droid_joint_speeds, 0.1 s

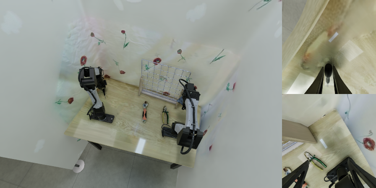R joints 0 52 55 -77 13 39, 164 -346 174, 27 -22 -94, -65 -76 -1, 91. L joints 22 101 60 -48 1 -14, 277 420 21, 2 0 -100, 59 -81 1, 19. Camera -369 -120 989, 57 13 -81, 23 -97 0

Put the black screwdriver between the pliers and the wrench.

[0.00, 0.00, 0.00, 0.00, 0.00, 0.00, 0.00, 0.01, -0.09, 0.13, -0.18, 0.03, -0.02, 1.00]
